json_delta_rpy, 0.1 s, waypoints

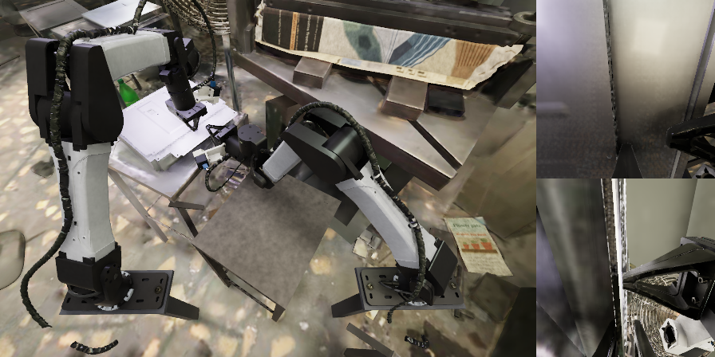R 435 161 56, 66 75 -1, 0 1 100, 17. L 438 209 63, 2 -2 -100, -67 -75 0, 0. Camera -84 -2 561, 56 -1 -83, -1 -100 1

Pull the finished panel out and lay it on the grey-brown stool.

{"right": {"position": {"x": -4.6, "y": 1.0, "z": -5.6}, "rotation": {"roll": 0.0, "pitch": 0.1, "yaw": -0.1}, "grip": 0.19}, "left": {"position": {"x": -5.7, "y": 2.0, "z": -20.1}, "rotation": {"roll": 1.6, "pitch": 1.4, "yaw": 1.1}}}
